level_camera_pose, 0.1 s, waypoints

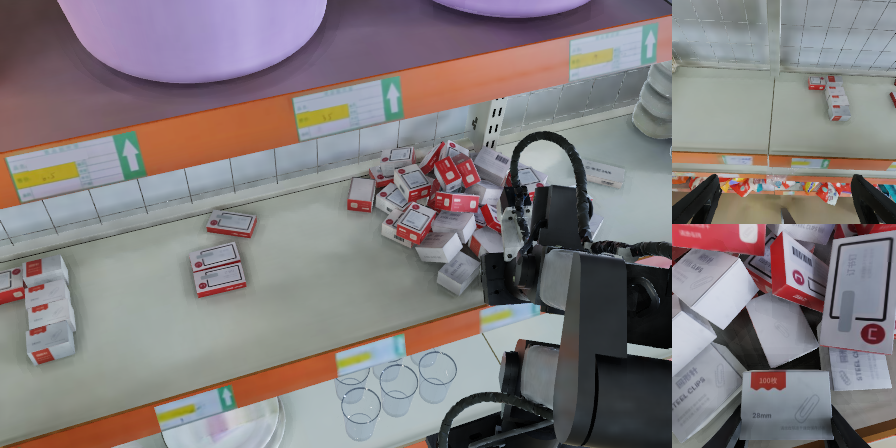R 230 714 565, -6 78 63, 100 0 9, 50. L -447 498 218, -28 53 80, 94 -4 35, 93. Camera 737, 0 73 68, 100 0 0
R557678391494578563600500509050 L388625305472553580594496535093

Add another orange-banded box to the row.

R557670390495578562600500508039
